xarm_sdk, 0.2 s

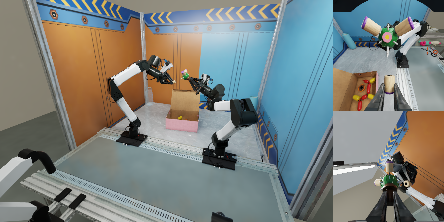R 131 -73 434, 0 86 52, 51 45 -74, 14. L 124 52 410, -1 -92 -39, -100 0 1, 18. Camera -828 -270 634, 86 33 -39, 36 -93 0
right.set_servo_cartesian([130.8, -73.3, 434.4, -54.8, -25.8, -16.8])
right.set_gripper_position(124)
left.set_servo_cartesian([124.2, 51.6, 409.7, 178.1, -66.8, -88.4])
left.set_gripper_position(163)

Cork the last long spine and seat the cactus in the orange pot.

right.set_servo_cartesian([133.4, -72.0, 433.1, -55.0, -25.6, -16.9])
right.set_gripper_position(0)
left.set_servo_cartesian([125.8, 51.8, 410.6, 179.8, -66.9, -89.8])
left.set_gripper_position(0)
